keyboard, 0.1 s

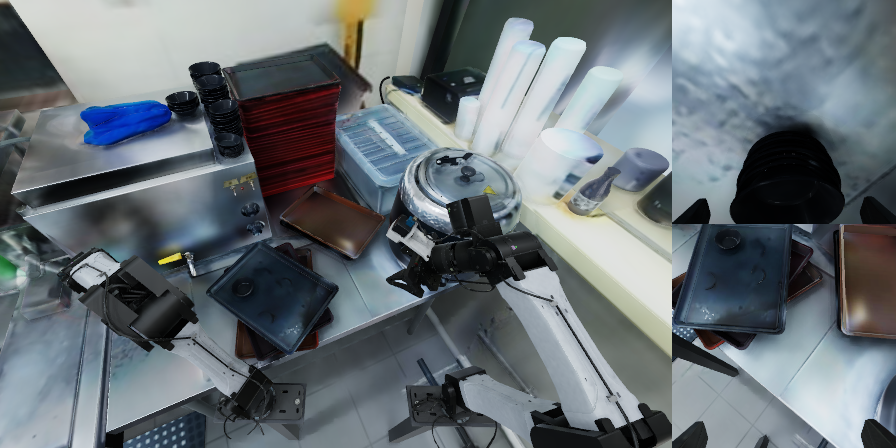R 147 536 339, -61 72 32, 47 1 88, 86. L -492 760 313, 0 100 0, 52 1 86, 87. Camera 829, 1 76 65, 100 -2 0

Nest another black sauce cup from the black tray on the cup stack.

L> d2 r12 w2
